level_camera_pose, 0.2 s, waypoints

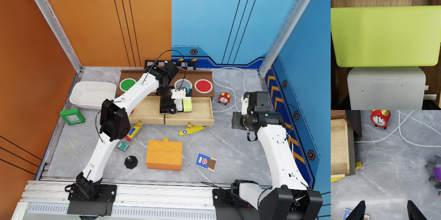R 307 730 403, 4 88 48, 99 1 -12, 57. L 23 796 530, 32 95 -2, 0 -2 -100, 75. Camera 905, -1 84 54, 100 2 0
R577682351504588548599501488057 L506699383532595498500498400075

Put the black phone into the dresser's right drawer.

L513695382542591498496500400034
